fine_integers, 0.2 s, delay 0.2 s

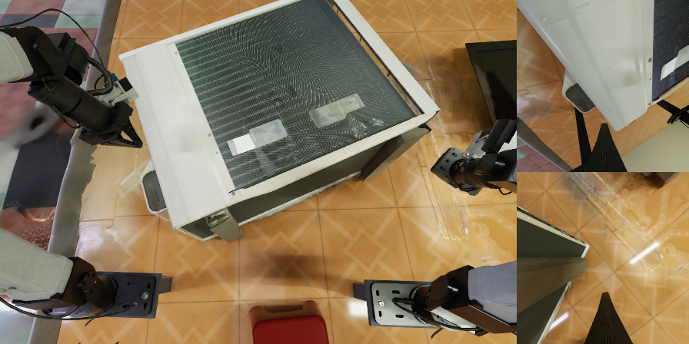R 302 -458 275, 38 -19 -90, -58 -81 -8, 0. L 304 280 392, -9 -40 -91, 3 -92 40, 0. Camera 54 0 887, 36 2 -93, 3 -100 -1
30180,-45764,27513,28508,-9510,6719,0,30422,28010,39170,27247,141,-1314,0

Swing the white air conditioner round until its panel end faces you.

35666,-48532,27840,33151,-12871,5579,0,24602,18707,39665,30132,-11087,-1877,0
